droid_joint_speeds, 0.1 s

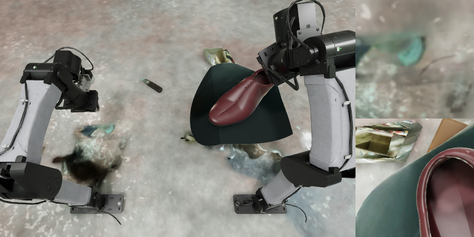R joints 15 103 140 -92 20 72, 377 -276 385, 59 -18 -78, -74 -50 -44, 38. L joints 0 94 96 -83 1 0, 321 321 222, 16 0 -99, 1 -100 0, 36. Camera -6 2 815, 43 0 -90, 0 -100 0

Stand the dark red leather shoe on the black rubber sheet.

done
